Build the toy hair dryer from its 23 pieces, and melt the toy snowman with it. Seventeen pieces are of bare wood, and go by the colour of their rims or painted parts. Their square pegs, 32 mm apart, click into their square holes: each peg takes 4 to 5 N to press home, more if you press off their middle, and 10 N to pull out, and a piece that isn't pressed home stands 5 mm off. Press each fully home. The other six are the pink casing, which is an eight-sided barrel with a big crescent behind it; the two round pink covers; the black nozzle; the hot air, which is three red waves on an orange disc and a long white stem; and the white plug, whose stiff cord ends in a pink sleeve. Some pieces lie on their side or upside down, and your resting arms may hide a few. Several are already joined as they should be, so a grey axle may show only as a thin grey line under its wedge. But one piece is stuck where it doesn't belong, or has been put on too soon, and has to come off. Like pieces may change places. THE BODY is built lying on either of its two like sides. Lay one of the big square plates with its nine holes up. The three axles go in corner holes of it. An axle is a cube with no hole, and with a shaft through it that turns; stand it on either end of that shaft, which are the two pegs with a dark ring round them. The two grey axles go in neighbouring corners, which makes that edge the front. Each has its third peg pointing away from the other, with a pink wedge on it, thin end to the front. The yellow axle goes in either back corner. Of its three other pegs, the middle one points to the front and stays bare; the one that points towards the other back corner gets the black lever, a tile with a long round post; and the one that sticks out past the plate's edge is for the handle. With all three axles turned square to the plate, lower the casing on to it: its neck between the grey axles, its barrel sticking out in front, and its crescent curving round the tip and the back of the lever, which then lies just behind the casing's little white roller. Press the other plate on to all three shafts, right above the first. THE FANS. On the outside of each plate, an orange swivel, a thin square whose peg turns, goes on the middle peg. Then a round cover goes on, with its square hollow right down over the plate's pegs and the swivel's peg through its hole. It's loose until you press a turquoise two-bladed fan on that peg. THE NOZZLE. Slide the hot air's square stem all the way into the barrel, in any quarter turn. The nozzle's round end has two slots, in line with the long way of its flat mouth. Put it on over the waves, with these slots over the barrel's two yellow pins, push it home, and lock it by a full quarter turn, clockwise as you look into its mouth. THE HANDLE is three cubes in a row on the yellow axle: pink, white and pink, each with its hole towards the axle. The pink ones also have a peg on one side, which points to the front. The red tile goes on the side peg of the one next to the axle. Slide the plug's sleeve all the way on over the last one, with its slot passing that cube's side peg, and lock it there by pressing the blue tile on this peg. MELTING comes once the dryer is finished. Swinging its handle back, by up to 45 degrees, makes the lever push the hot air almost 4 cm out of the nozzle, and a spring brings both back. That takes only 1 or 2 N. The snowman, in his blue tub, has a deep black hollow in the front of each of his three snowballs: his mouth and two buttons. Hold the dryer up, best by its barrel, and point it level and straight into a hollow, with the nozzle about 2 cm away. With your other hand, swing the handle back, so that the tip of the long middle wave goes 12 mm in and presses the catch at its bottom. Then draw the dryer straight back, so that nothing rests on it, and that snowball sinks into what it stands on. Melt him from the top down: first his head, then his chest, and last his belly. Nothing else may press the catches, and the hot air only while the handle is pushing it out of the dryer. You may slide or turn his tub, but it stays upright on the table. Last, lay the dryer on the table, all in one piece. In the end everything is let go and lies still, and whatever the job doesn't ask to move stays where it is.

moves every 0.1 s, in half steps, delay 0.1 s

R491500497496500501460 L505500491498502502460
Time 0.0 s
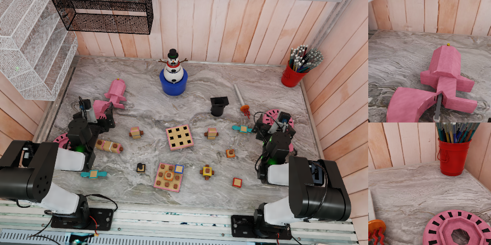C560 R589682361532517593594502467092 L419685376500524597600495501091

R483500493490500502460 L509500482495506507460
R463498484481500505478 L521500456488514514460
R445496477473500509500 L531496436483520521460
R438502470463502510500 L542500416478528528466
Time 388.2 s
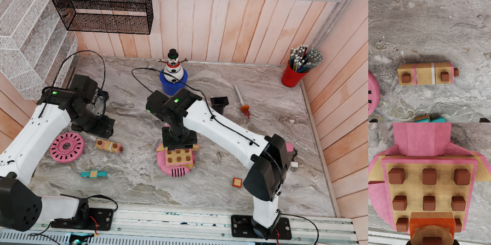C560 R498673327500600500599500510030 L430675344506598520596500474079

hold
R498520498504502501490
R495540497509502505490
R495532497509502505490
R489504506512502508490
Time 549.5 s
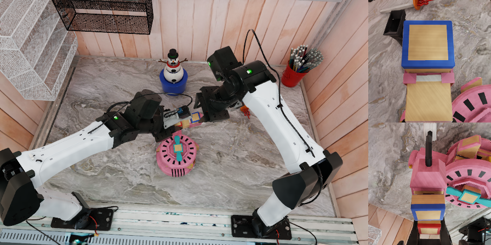C560 R513647345457589513526526407043 L498661349568562539529525408031

R519470491534458510540 L497480519493500497490
R517480493558436516540 L497500507492502501490
R513482494572428518523 L498508502492502503490
R505472505584426518500 L499506504
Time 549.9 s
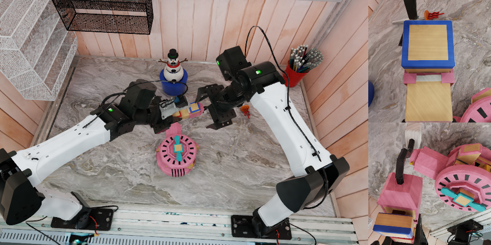C560 R518647342451586516543540419084 L498658351570561538529523407031

R495470517589428519500 L497504507
R493474519590430517500 L497502509
R496474521593432512500 L497500509
R495470519599434507500 L498500511
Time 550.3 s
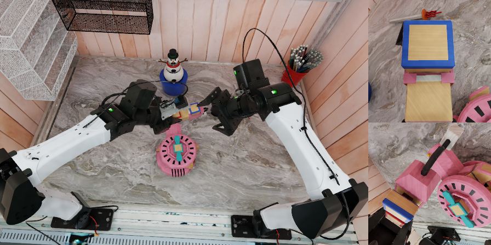C560 R520648342438574527559566454085 L498659350570562537529523407031

R495466517603436507500 L498500511
R497464517605438506500 L498500511
R499464516608440502500 L499500508
R498462514611444497500 L499498508
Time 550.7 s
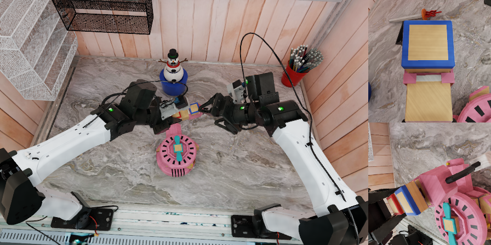C560 R521648343428560536564576501085 L498659351570562537529523407031

R496460511615446494500 L499500508
R498458511617446494500 L499500506
R500458510618450492500 L497500507
R502460510622452487500 L497500507
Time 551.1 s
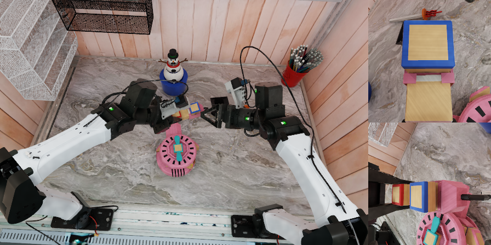C560 R522648344422547542562565543085 L498659351570562537529523407031

R501462504623454485500 L499500506
R502458502625456484500 L499498506
R504458501627460482500 L499498504
R504458499626464478500 L499498504
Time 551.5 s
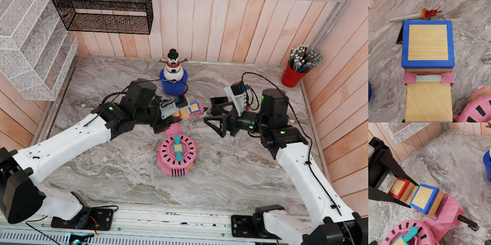C560 R524648346416529545552525582085 L498659351569562537529522407031

R503458495628466478500 L499500504
R505460493630468476500 L499500504
R507464493629470474500 L499500504
R507466493629474472500 L499500504
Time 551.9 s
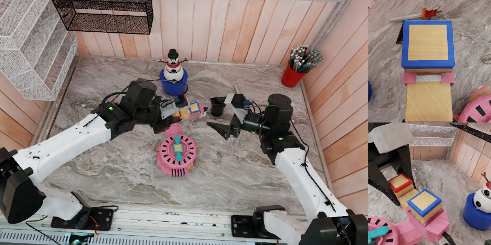C560 R525646346412517545541479589085 L498659351569562537529522407031

R507472493629476472500 L499500506
R508478490627478470500 L499498506
R508480490623480471500 L501498504
R508480488622482469500
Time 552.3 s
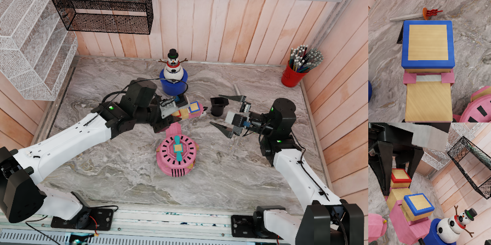C560 R526644347409505541526430567085 L498659351569562537529522407031

R508484486619484469500
R509488484617486470500
R510504486617488470500
R510518486619490469500
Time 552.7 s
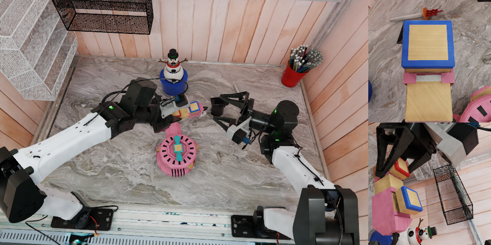C560 R528643347406498534511403523085 L498658351569562537529522407031

R508548486591494476500
R505568485566496482500
R496560487545498490500
R486542492532498495500
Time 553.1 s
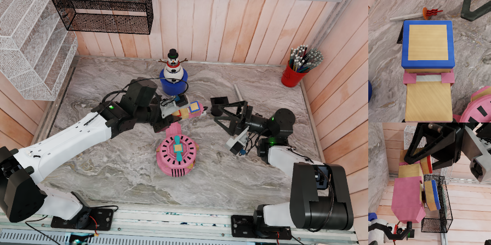C560 R528655347405496529500401487085 L498658351569563536529522407031

R479512496526498496500
R473498499520500499500
R480494499514502500500
R490496502510504500500
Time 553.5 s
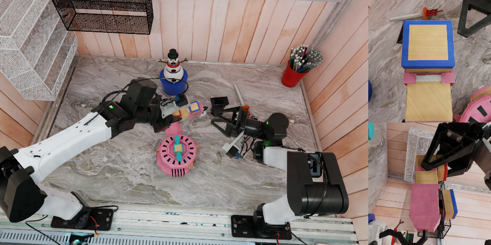C560 R525657347404495527499402479085 L498658351569563536529522407031

R498496502508504499500
R500496502506504499500
R500498502506504499500
R500496500504504501500
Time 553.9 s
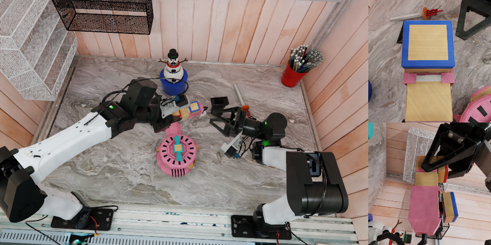C560 R525657347404495528499402478085 L498658351569563536529522407031

R500496500
R500496500
hold
hold
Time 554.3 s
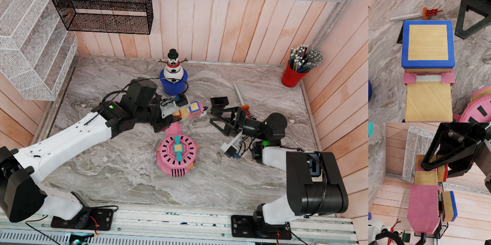C560 R525657347404495528499403477085 L498658351569563536529522407031

hold
R477498508
R454498516
R460500515
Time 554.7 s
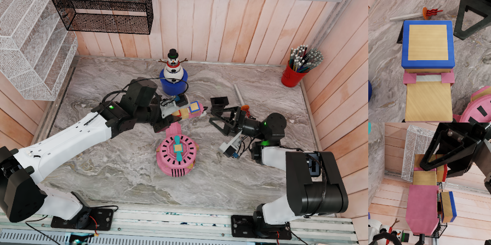C560 R522657347404494527499403477085 L498658351569563536529522407031

R480498516
R500500514500506500500
R504500510
R503498508
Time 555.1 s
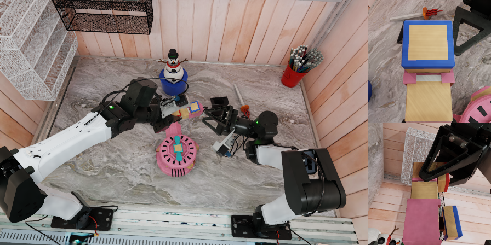C560 R519657348404494528500403477085 L498658351569563536529522407031

R503498506
R503498506
R503498506
R503498506
R501498506
R501498506
hold
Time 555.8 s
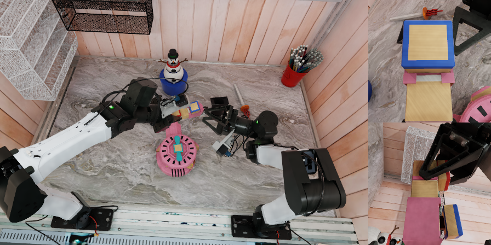C560 R519657348404494528500403477085 L498658351569563536529522407031

hold
R487500506
R473498509
R464498514
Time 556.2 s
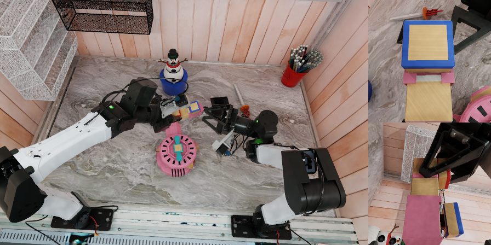C560 R518656349404494529499403477085 L498658351569563536529522407031

R456498514
R456500516
R458498515
R471500511
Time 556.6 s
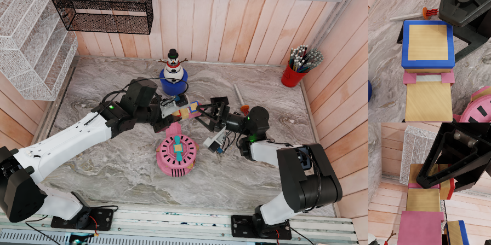C560 R512656351404494528499403477085 L498658351569563536529522407031

R487500508
R497502505
hold
hold
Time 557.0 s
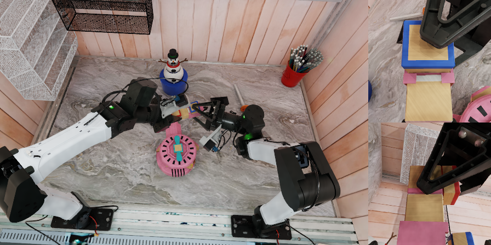C560 R509656353405494529499403477085 L498658351569563536529522407031

hold
hold
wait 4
R500498498502500500460
R500498500500500500460
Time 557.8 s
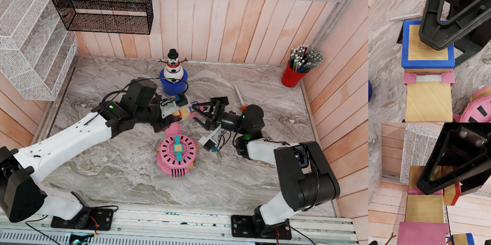C560 R509656353405494529499403477067 L498658351569563536529522407031

R500498500500500500471
R500500498500500500488
R500500498500500500489
R500500498500500500489
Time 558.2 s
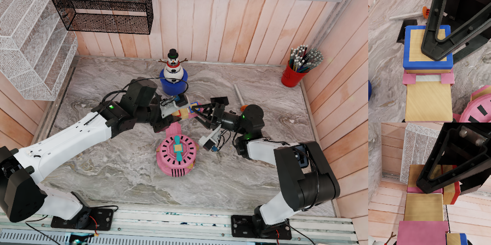C560 R509656353405494530499403477049 L498659352569563536529522407031

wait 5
L502500498
L502500498500500500514
L500500498500500500513
L500500498500500500510
L499504496
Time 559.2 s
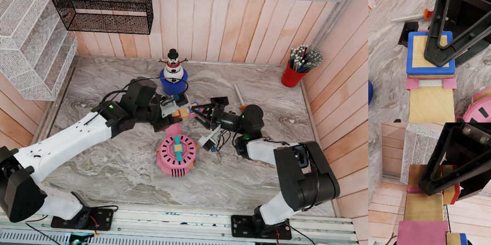C560 R509656353405495529499403477049 L498658352570562537529523407043

R504496499 L497506494
R502498500 L497508494
R502496500 L490504492
R502498500 L484498489
R502498500 L470486481
R502496500 L457474473
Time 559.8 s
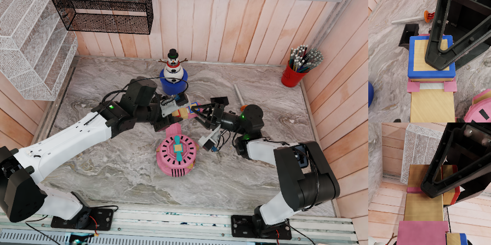C560 R509656353405495529499403477049 L498657352570561537529523407043

R502498500 L446468469495496505500
L444472467491492506500
R508498497494502501490 L457496475479478510500
R511500496488506502490 L469522483468464514500
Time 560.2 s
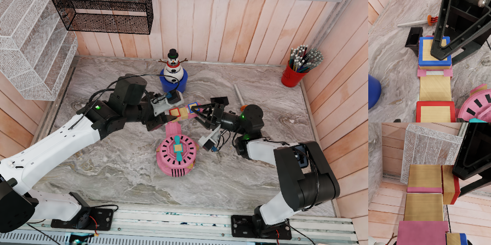C560 R509657353405495529498403478049 L492649349570559539532523408043

R525504494466514504490 L477546496454440518540
R537504490446520507490 L482564501443422522540
R551506487422532509490 L481580507433406526529
R563516489403540513490 L471586511430396528510
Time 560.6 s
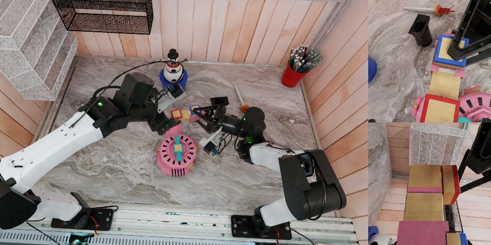C560 R512657350407500537499400496049 L495651350557570543555506417087

R574530491387550516490 L463586508430390530505
R578546491377554517490 L458584503430388530500
R577560489371558518490 L455582496430388532500
R574560481374560520490 L446586495430388539500
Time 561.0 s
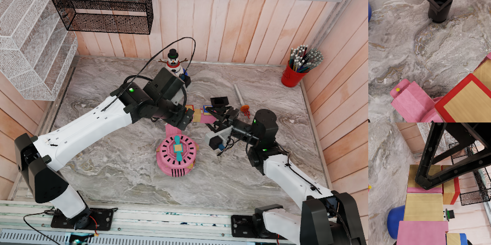C560 R521657349418514555509407537049 L499658352538585537582488444091

R571550478380562521490 L435580497438394541500
R570538470386564522490 L428574496444402542500
R569528466394568522490 L421572491454422540500
R569522466400572521490 L421570489464440539500
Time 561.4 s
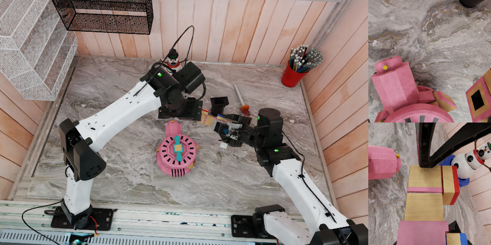C560 R534665346439548563537447576049 L502666354517596521598484493091

R573524467405580516490 L428564482474462535500
R579534464404584510490 L444550481482478527500
R579540464408586506490 L453536484488486524500
R583540461411590503490 L455534484490490524500
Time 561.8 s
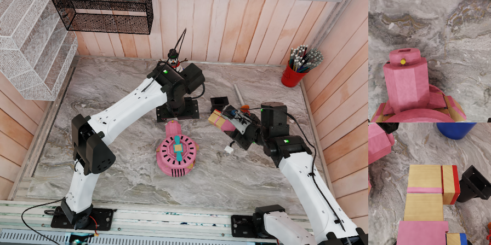C560 R542667344457569558564478574049 L498671354510598515599489506091

R582536459418590498490 L457528485492492522500
R582530457424592493490 L457528485492494522500
R572524461435582489490 L457526487492494522500
R565520464445574487490 L457524487492494522500
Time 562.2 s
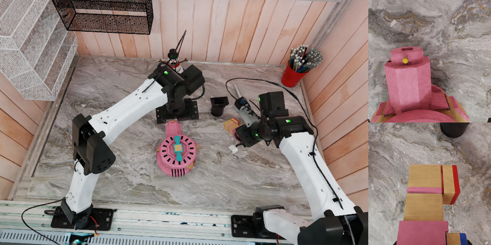C560 R553672340481590539589499546049 L498672354509599514599490508091

R549514469460558491490 L457522487492494522500
R538506475472544493490 L457522487492494522500
R523498482483530497490 L457522487492494522500
R514494489492518499490 L459522487494494521500
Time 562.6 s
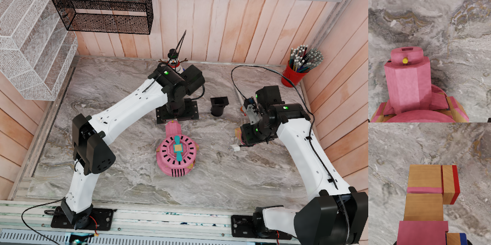C560 R560675337496597522598499521049 L498672354509599514599490508091

R507492495496512501490 L459522489494494521500
R506494497496508503490 L461522488493496519500
R504494499498508502490 L463520488493496517500
R502492502499506504490 L463520486491496518500
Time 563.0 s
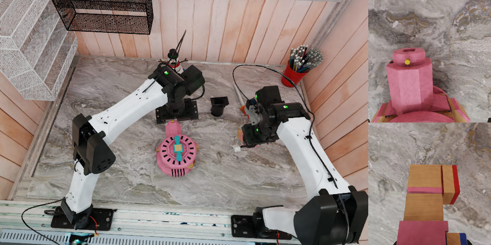C560 R561675336497598521598499518049 L497673354508599515599491508091

R502492502499506504490 L465518488493496517500
R502492502499506504490 L465516488493496517500
R502492502499506504490 L465516488493496517500
R502492502499506504490 L465516488493496517500
R500492502499504504490 L465516488493496517500
R500492502499504504490 L465516488493496517500
R500494502 L470516489493498516500
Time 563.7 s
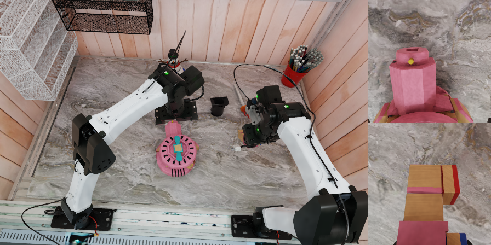C560 R561675336498598521599499517049 L496673354506599514599493509091

L478514492494498511500
L487512494495500509500
L493510495497500505500
R498496500 L495510495
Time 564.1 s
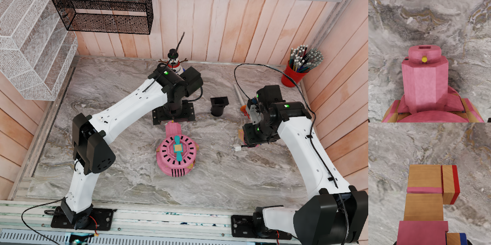C560 R562675336498598521599499517049 L493674353502599513599497510091

L495508497
L497506496
L498504498
L498504498
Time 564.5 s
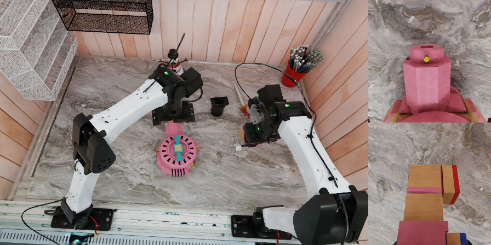C560 R562674336498598521599499516049 L493674353501599512599498510091

L498504498
L498504498
L498504498
L498504498
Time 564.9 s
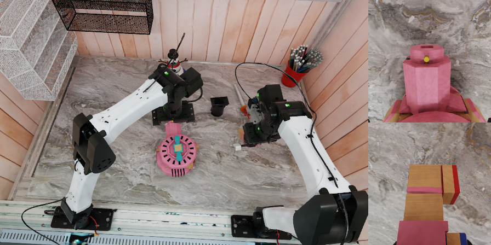C560 R561674336497598520599500516049 L493674353501599512599498510091

L498504498
hold
hold
hold
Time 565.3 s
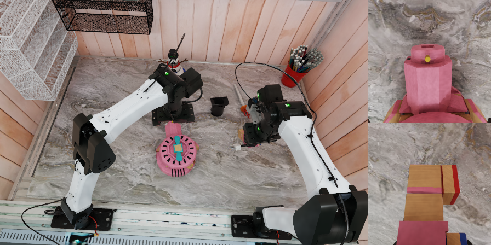C560 R561674336496598520599500516049 L493675353501599512599498510091

hold
L500518500
L498536502500500502500
L501548508
L507542515508500497500
L512542522511500492500
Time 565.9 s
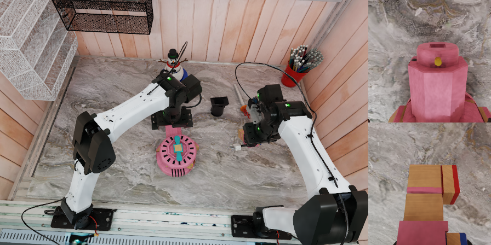C560 R561674336496598520599500516049 L491684352496600508599503511091

L512544524511500492500
L515544526512500490500
L517542529512502488500
L519524525512502490500
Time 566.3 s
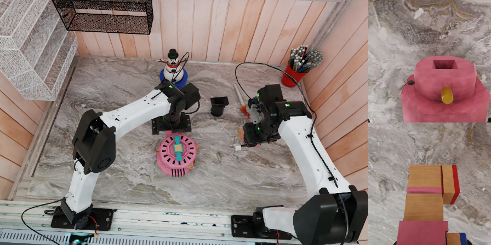C560 R561674336496598520599500516049 L490694352495600508599504512091

L520502523510502490500
L520490519508502490500
L514488512507502493500
L512488510507502495500
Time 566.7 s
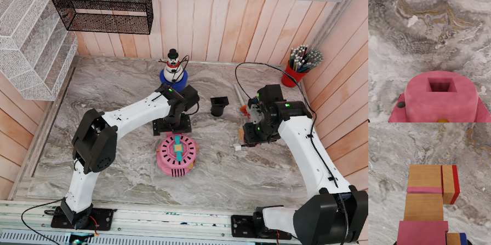C560 R561674336496598520599500516049 L491696354497599510599501512091

L512488508505502495500
L510490508505502495500
L509490507505502495500
L509488507505502495500
L509490507503502495500
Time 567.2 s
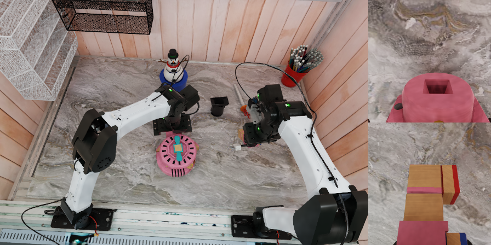C560 R561674336496598520599500516049 L491696354498599511599501512091

L507490507503502495500
L507490507503502495500
L509490507503502495500
L509490505503502495500
L509488505503502495500
L509488505503502495500
L513484506507504495500
L520478509509506492500
L518478509509506492500
L517478507507506493500
L513484504505504495500
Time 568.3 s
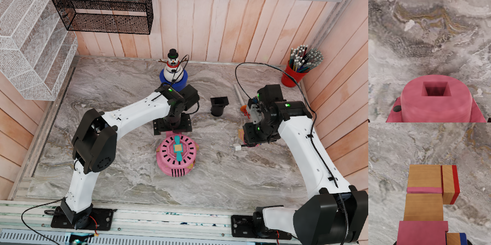C560 R561674336496598520599500516049 L491696355498599511599500512091

L510490498504502497500
L510490498
L510490500
L510490500
L510490498
L510490500
L510490500
L510490498
L510490500
L510490500
L510490500
L510490500
L510490500
L508490501
L506490501
L507490503
L507490503
L507490503
L505490503
L505490503
L507490503
L506490501
L506490501
L509484503503502495500
L511480504505504493500
L511480504505504493500
L511480504503504493500
L508486501501502496500
L506490499
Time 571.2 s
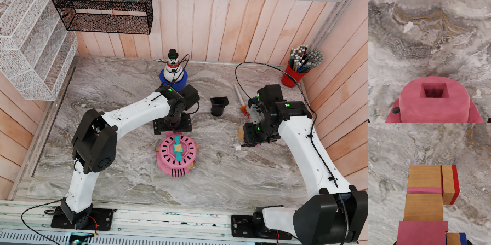C560 R561674336496598520599500516049 L492696355499599512599500511091

L506490499
L506490499
L506490499
L506490499
L506490499
L506490499
L504492499
L504492497
L504492497
L504492497
L502490498
L502490498
L502490498
L504490497500500498460
L504490497500500498460
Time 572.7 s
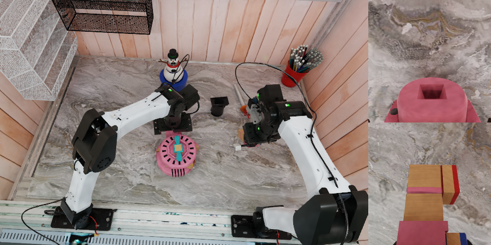C560 R561674336496598520599500516049 L492696356499599513599500511072

L504490497500500498475
L502490498500500498488
L502490498500500498488
L502490498500500498488
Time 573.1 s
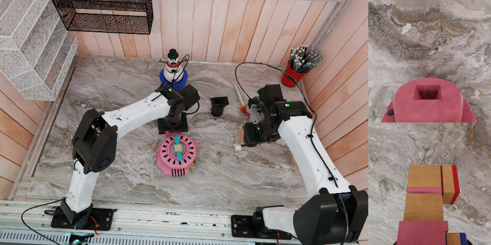C560 R561674336496598520599500516049 L492696356499599513599500511060

L502490498
L502490498
L502492498
L502492498
L502492498
L502492498
L502492498
L502492498
L502492498
L502492498
L502492500
L500492500
L500494500
L502494500
L502492502
L502494502
R496494501502494498490 L502484502
R492488499503486495490 L502472502
R478472500505464491490 L500450500
R465458498506444487490 L500430498505498495490
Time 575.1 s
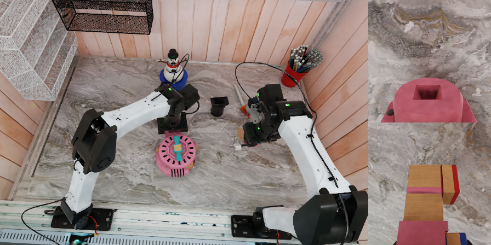C560 R561673336496598521598500518049 L491694355498599512599500511060

R448440495506420479490 L485434486510494488490
R441432490508404474490 L471444475517490483490
R441430486507394468490 L457462463524484474490
R442432482504390467490 L457478465529480469490
